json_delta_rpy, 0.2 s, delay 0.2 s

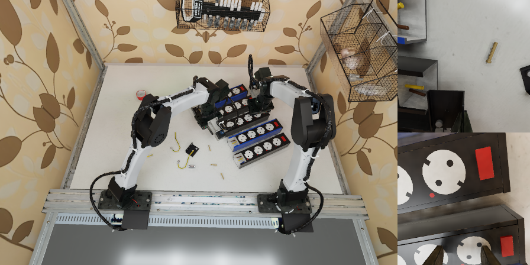R 399 -228 59, 18 5 -98, 25 -97 0, 40. L 308 -18 61, -9 -9 -99, -51 86 -3, 2. Camera -184 17 884, 50 1 -87, 2 -100 0

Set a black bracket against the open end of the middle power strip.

{"left": {"position": {"x": 0.7, "y": -2.0, "z": -6.3}, "rotation": {"roll": -0.3, "pitch": 0.1, "yaw": 0.0}, "grip": 0.00}}
